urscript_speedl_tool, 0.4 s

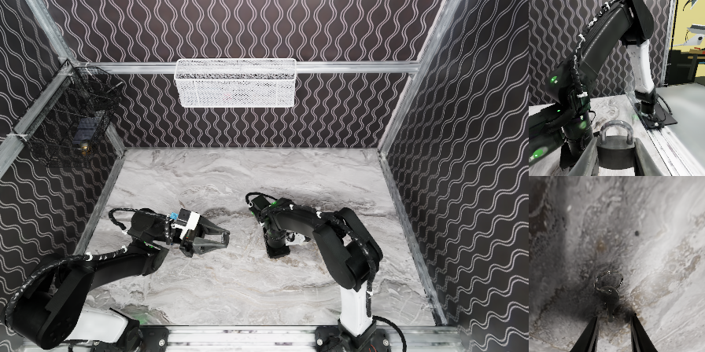R 34 877 383, 1 100 -1, 21 -1 -98, 29. L -109 646 317, 98 -6 -18, -17 6 -98, 32. Camera 892, 0 78 63, 100 0 0

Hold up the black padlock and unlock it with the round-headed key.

speedl(in_tool([0.000, 0.001, -0.002, 0.00, 0.00, 0.00]), a=5) # right
rq_move(173) # right
speedl(in_tool([0.000, 0.000, 0.000, 0.00, 0.00, 0.00]), a=5) # left
rq_move(255) # left
